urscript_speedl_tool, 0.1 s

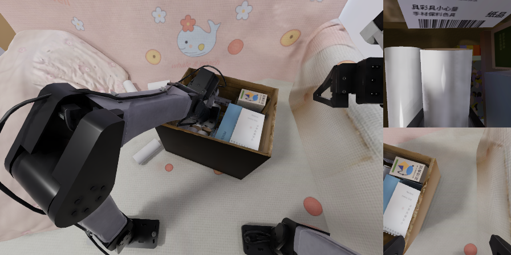R 295 238 206, 2 87 49, 100 0 -5, 92. L 61 496 313, 38 88 29, 88 -24 -41, 38. Camera 565, -1 87 49, 100 1 0

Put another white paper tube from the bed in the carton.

speedl(in_tool([0.000, 0.000, 0.000, 0.00, 0.00, 0.00]), a=5) # right
rq_move(0) # right
speedl(in_tool([0.000, 0.000, 0.000, 0.00, 0.00, 0.00]), a=5) # left
rq_move(159) # left
